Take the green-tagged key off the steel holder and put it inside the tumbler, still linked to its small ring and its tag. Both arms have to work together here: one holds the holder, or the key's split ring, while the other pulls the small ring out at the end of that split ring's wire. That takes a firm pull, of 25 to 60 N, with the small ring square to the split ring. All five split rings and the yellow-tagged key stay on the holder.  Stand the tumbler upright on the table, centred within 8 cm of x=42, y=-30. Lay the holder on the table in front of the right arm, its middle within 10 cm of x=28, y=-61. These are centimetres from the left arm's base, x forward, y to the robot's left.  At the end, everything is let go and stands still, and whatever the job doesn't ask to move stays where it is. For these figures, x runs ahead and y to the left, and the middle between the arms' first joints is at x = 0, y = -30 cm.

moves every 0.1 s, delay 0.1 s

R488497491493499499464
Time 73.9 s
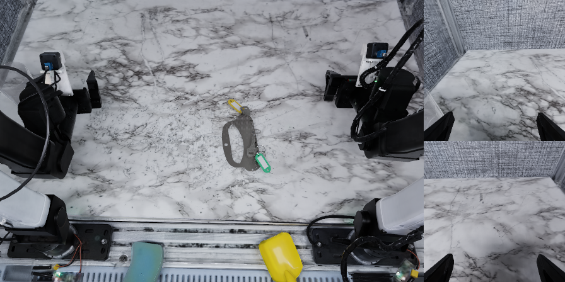C562 R579658380498536593600504501094 L418653375488520597599509511094

R476494483486499498464
R477491484487499498480
R477492482483500498500
R478503477477502498500
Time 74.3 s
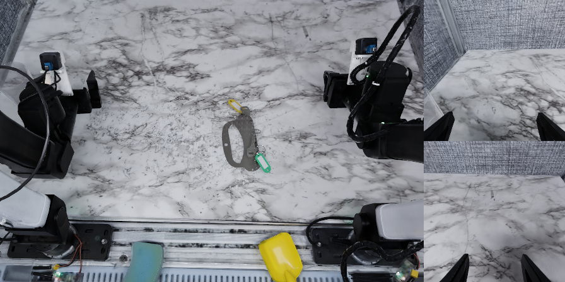C562 R571653376494544589600502505058 L418653375488520597599509511094

R483506478479503498500
R479503476479502497500
R480505473476503496500
R484501477480503497500
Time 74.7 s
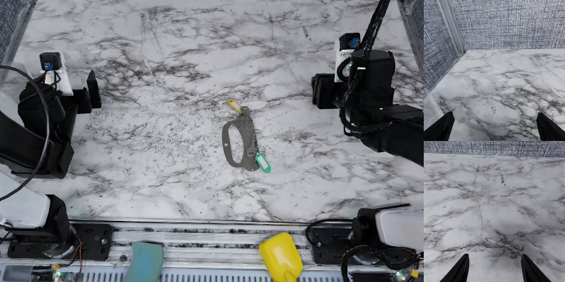C562 R562654370494562578600501507058 L418653375488520597599509511094

R481497476481503497500 L491501494499497499500
R480500472479504496500 L481502488497494497500
R484499476482504497500 L481501487497494497500
R481501475480503496500 L478501486497493496500
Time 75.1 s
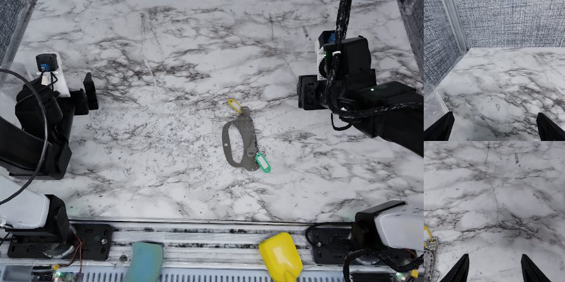C562 R551651365492574566599501511058 L414652373483522596598508516094

R481506471477504495500 L477506486496493496500
R485506476481503495500 L480509488495494496500
R481505474480502496500 L479509488495494496500
R481507472478503495500 L478508488495494495500
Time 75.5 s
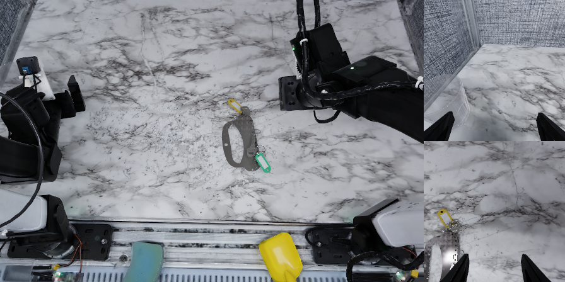C562 R544653359494585552599500511058 L407653370476525594597506523094

R483506477482503496500 L481506490496495496500
R479508474481502496500 L480506491496495495500
R479513471478502496500 L478507492496495495500
R481510476481502496500 L481505494497495496500
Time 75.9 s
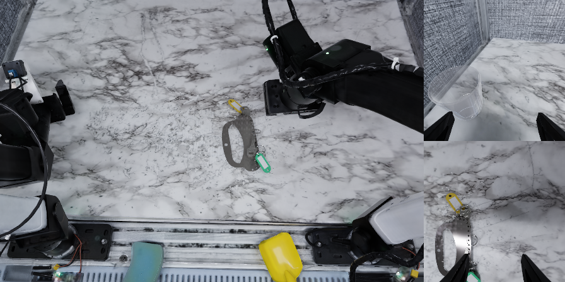C562 R535655354497593536599499511058 L399656366470531590595504531094

R480514477481501497500 L481502497498495496500
R485516477481501497500 L481499500499496496500
R484517479481501497500 L478497501499495497500
R490512483485500497500 L485496503500497498500
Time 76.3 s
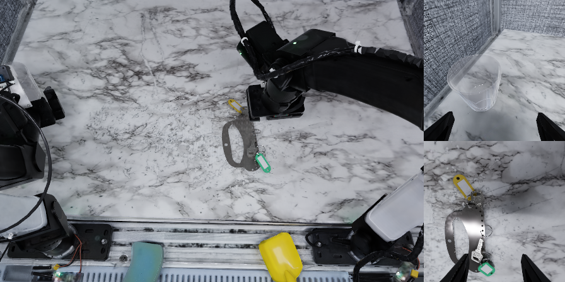C562 R528660350499598520599499512058 L392658364464535586593502537094

R493511485487500498500 L489498505500498498500
R496510487488500498500 L490500505500498498500
R496512489489500498500 L488499506500497498500
R497511489489500497500 L489497506501497498500
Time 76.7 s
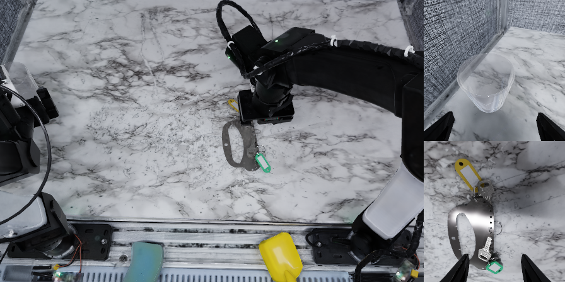C562 R525664348499599511599499513058 L389659364463538585592502539094

R497508490490500498500 L490495506501498498500
R497507490491500498500 L491496505
R498507490491500498500 L491496505501498499500
R499507489491500497500 L491497505
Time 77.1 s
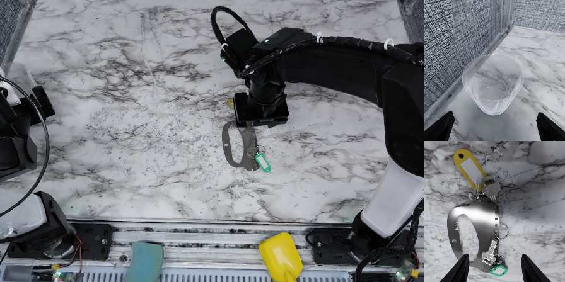C562 R524667348500600505599500513058 L387660365462539584591501541094

R499505490492500497500 L492496505501498499500
R501503491494500498500 L493495505
R502501491495500498500 L496494505
R503500491495500498500 L496495504
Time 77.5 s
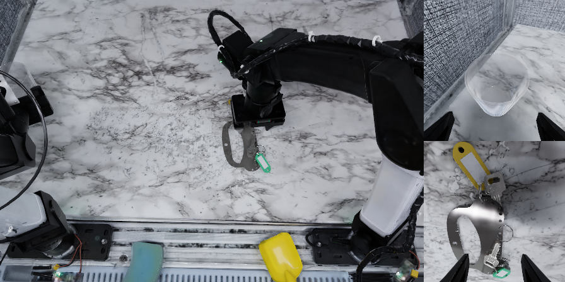C562 R523668347500600502599500513058 L386660365461540583591501542094

R503500491495500498500 L496494503
R503500491495500497500 L496494503
R504500492496500497500 L496494504
R504500492496500497500 L496494504
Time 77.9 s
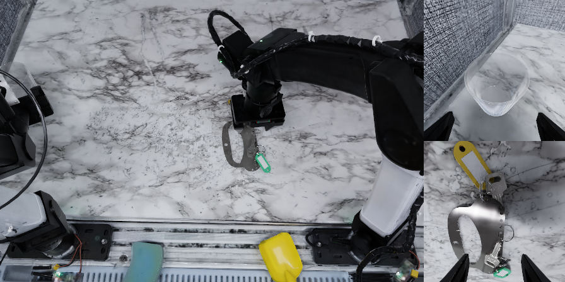C562 R522668347499600502599500513058 L386660365461541583591501542094

R504500492496500497500 L496493504
R504500492496500497500 L496493504
R504500492496500497500 L496494504
R504500492496500497500 L496493504
R504500492496500497500 L496493504
R503500493496500498500 L496493504
R502500495497500498500 L496493504
R501500497 L496493504
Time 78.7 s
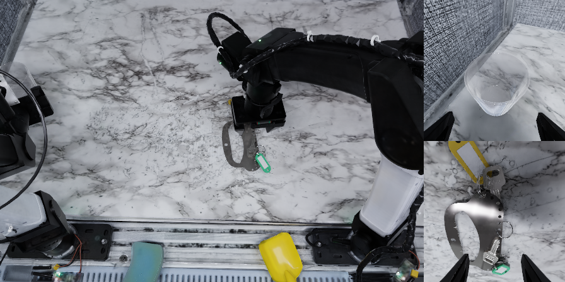C562 R523668346501600499599499513058 L386660365461540583591500542094

R501500498 L497494503
R501500498 L498497501
hold
hold
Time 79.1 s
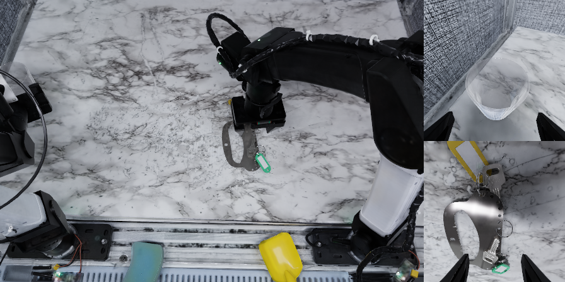C562 R523668346502600499599498513058 L385659366461539583590500543094

R498508494 L494502511
R497516489499501501500 L490505522
R498517488 L491503521
R500520489 L491499521504500502500
R499517494 L492496519505501503500
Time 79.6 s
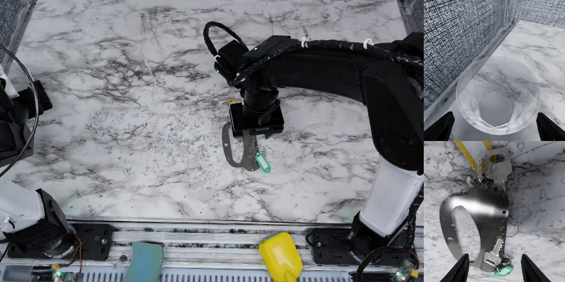C562 R522672343502600498599498513058 L383663371462543582590500543094

R499516496 L492497519505501502500
R501516496 L493496517505501502500
R502515497 L494494515505500502500
R502514496 L494495514504500502500
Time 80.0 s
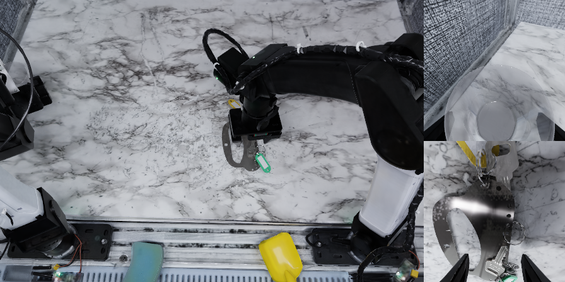C562 R522675342501600498599499513058 L381665376461542582590500543094

R502513497 L495495511504500502500
R502512497 L496496509503500502500
R503513496 L497496507503500502500
R503514496 L497496507503500502500
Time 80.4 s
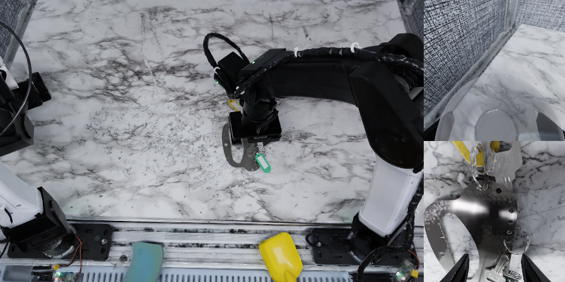C562 R522678342501600499599499513058 L380665378461541582590499543094

R503514495 L498496506503500502500
R504514495 L499495505503501502500
R504513495 L499495504
R504513495 L499494503
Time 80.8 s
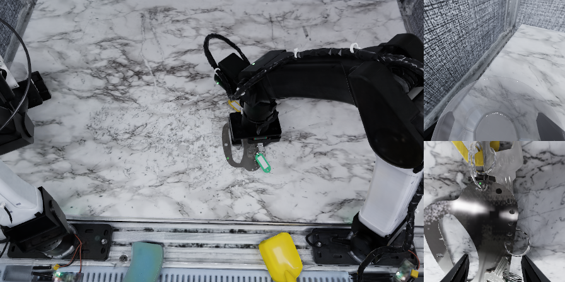C562 R522678342501600499599500513058 L379666379461541583590499543094

R504513495 L499495503
R504513495499501499460 L500495503502500501475
R504513495499501499460 L500495503502500501475
R504511495499501499460 L500496503502500501486
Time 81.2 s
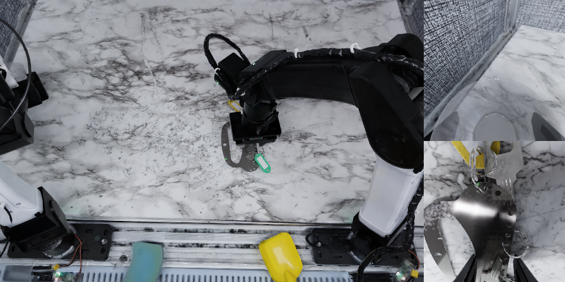C562 R522678342500600499599500512032 L379665379461540583590499543078

R505510495499501498469 L500496502502501501492
R505510495499500498469 L500496502502501501492
R505510495499500499469 L500496502502501501492
R505511495 L500496502
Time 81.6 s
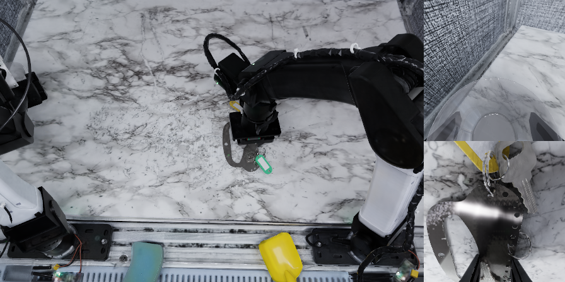C562 R522678342500600499599500512032 L379665379461540583590499543078

R505511495 L500496502
R505510495 L500496502
R505510495 L500496502
R505511495 L500496502
R505510495 L500496502
R505511495 L500496502
R505511495 L499496502
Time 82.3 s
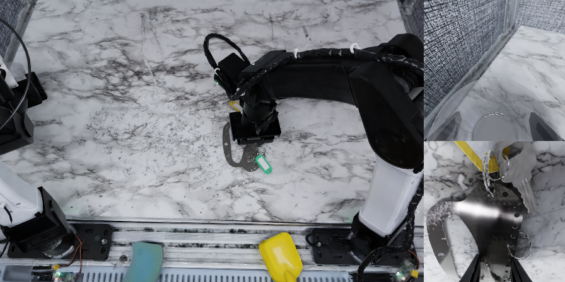C562 R522678342500600499599500512032 L379665380462540583591499542078

R505510495 L500497501
R505511495
R505510495
R505510495
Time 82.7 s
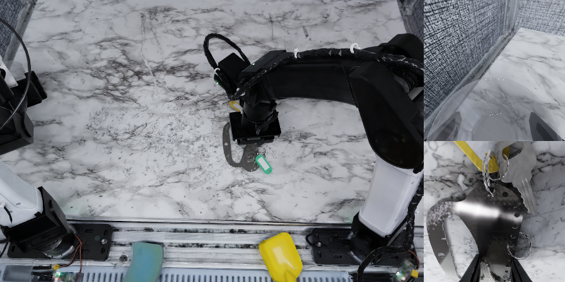C562 R522678342500600499599500512032 L379664380461539584591499542078

R505503495 L505487501
R506495495 L510475501
R506488495 L524473502500503501490
R506482496 L536476503500506500490
R505480498 L533492501497506499490
R503476501501499503490 L535506497494507498490
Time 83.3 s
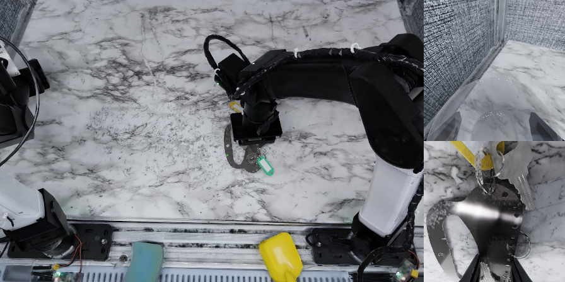C562 R523677341502600497599498512032 L388653383467533588594499535078

R502475502502497505490 L538512495494507498490
R501474502501496507490 L545512495494509498490
R501478503501496506490 L534510494495507498490
R501478504502495508490 L531507494496506499490
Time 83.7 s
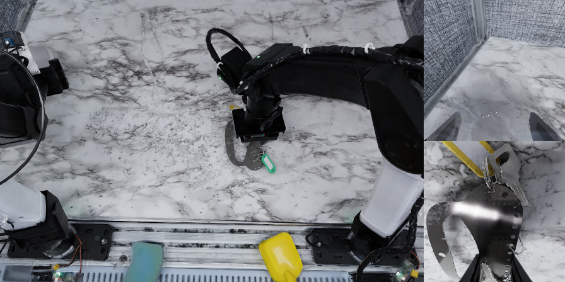C562 R523672341499600497599501513032 L401655384478536591597500524078

R501478503502494510490 L534506495497507499490
R502475503502493513490 L543508495497510499490
R502480501501494510490 L532508495497507499490
R503482499501493510490 L530507495497506499490
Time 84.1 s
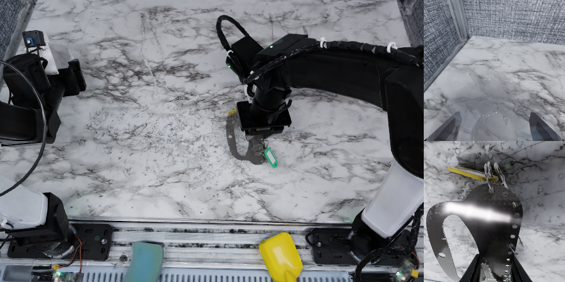C562 R524667343491600498598509516032 L413655384488537592599500513078

R503484497500492510490 L534504496498507499490
R504481499500491512490 L542505496498509500490
R504483499501493510490 L531505495498507500490
R503484498501492511490 L529505496498506500490
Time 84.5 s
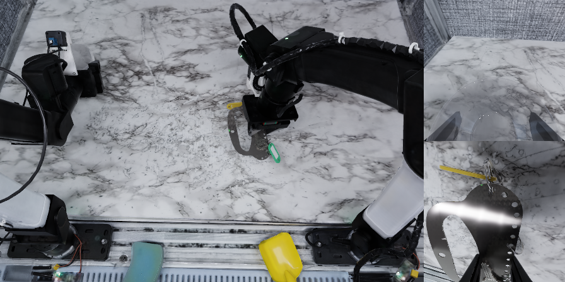C562 R525663343483599497596517521032 L425655385498537593600500502078

R503483497501492512490 L531505496497507500490
R504481498500491513490 L540505498498509500490
R503484498501493511490 L531505498497507500490
R502484498501492511490 L529505500498506500490
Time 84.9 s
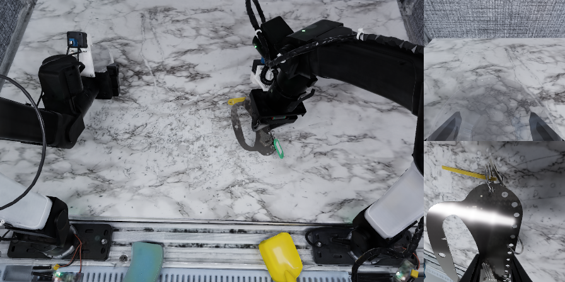C562 R527660344476597495594525525032 L437656384508538592600500491078

R501481498501491513490 L532502503498507500490
R502479499501491514490 L540502504498509500490
R501481499502492512490 L531501503499507499490
R499479500503492513490 L530503502498507500490
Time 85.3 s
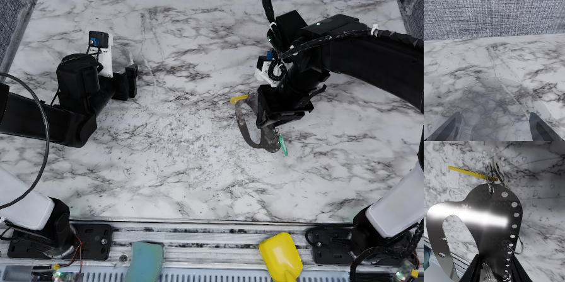C562 R529658344468595493590532529032 L448656385517537591598500481078

R499477501503491514490 L533504501498508500490
R501474503503491516490 L543502503499510500490
R499476503503492514490 L534502501499508500490
R498476502504492514490 L532502502499508500490
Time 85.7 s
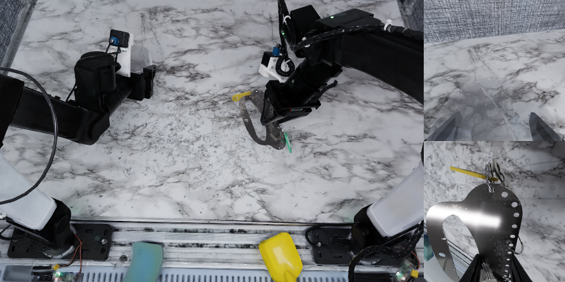C562 R530655345461591490586540532032 L459657385526538589596500471078

R499476501504491515490 L535501502499508500490
R501474502503491516490 L543500504499511500490
R500476502504492514490 L535501501499509500490
R498477501503492514490 L533502500498509500490
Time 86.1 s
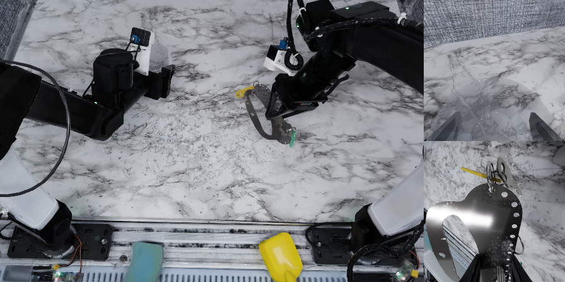C562 R532651347453588489580547537032 L470656387535537586593500462078

R499479500502491515490 L536505500498509501490
R501477502502491516490 L544504501498511501490
R500482502502492514490 L535505499497510501490
R499483500501492514490 L533506498497510502490
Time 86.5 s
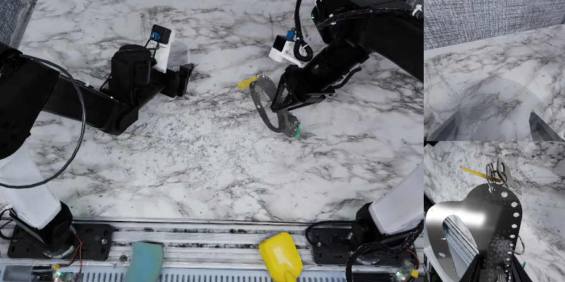C562 R534646348446583488573554542032 L482656388544536582588499453078

R500483499500491515490 L536507498497511502490
R502481501500491516490 L542508500497512503490
R501483500501493514490 L536507497497511503490
R500483499501492515490 L530509496497509503490
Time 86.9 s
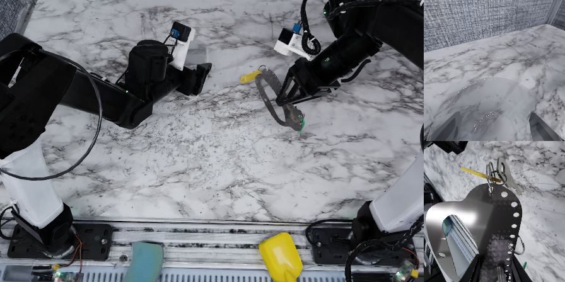C562 R536644350440578485566559546032 L493656389552536577583498445078

R500482498500492515490 L525512497498507503490
R501482500500493516490 L524515498498506503490
R501483499500494515490 L523514497498506503490
R498485496500495512490 L516507497499505503490
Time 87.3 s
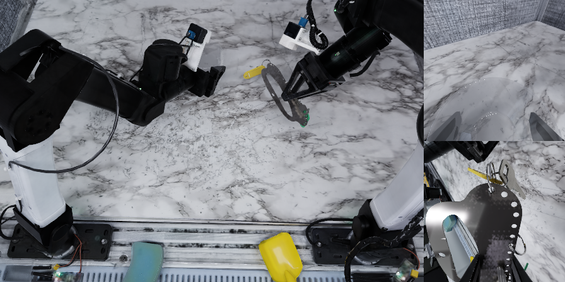C562 R538642351434573482558565550032 L500660389556538574580498440078

R496487496500497510490 L511505498499503502490
R495488496500498508490 L509507498
R495490497500499508490 L508512497499502502490
R495490497500500507490 L509513497
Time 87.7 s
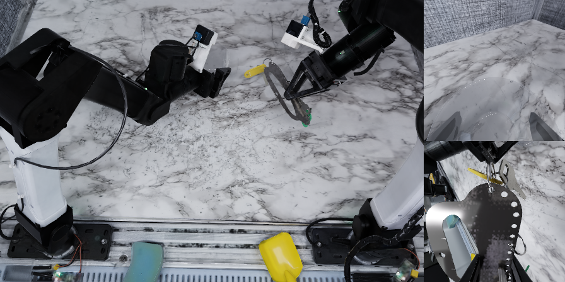C562 R538641350433572480555566552032 L502661389557539572579499439078

R495491498499500507490 L508510498
R496491498499500507490 L509506499
R496491498499500507490 L509502500
R496491498499500507490 L507499500
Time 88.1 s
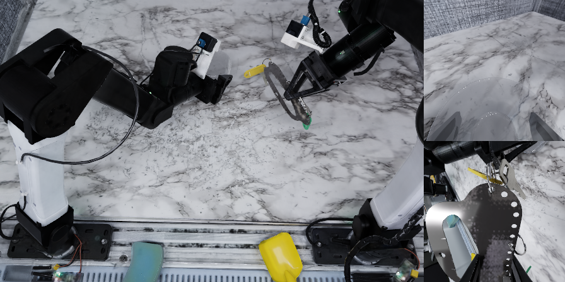C562 R538641350433571480554566552032 L503666388557541571578499438078

R496491498500501506490 L506497500
R496491499500501506490 L504496500
R496491499500501506490 L504497500
R496491499500501506490 L504497500
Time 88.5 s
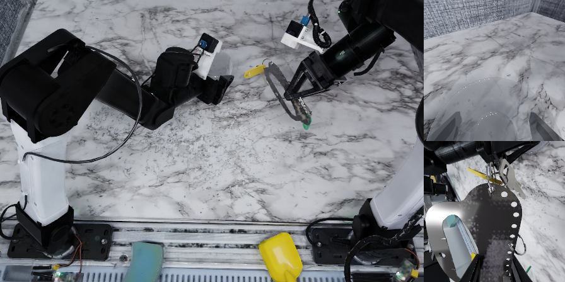C562 R538641350433571479554566552032 L504665388558540571578499438078

R496491499500501506490 L504497500
R496491499500501506490 L504498500
R496492499500501506490 L504497500
R497493498500500504490 L504498500
R498495498 L504498500
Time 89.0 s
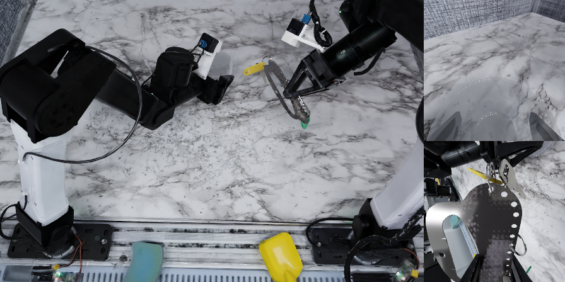C562 R537639351430568480552568551032 L504665388558540571578499438078

R499496498 L504498500
R499497498 L504498500
R499497498 L504498500
R499497499 L503498499
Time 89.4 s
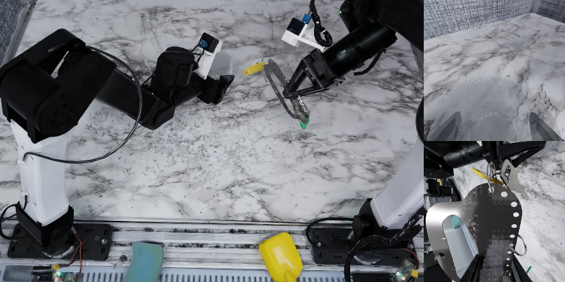C562 R537639350429568480552569551032 L505665388558539571578499437078

R500497499
R500497499
R500497499
R500497499
R499497499
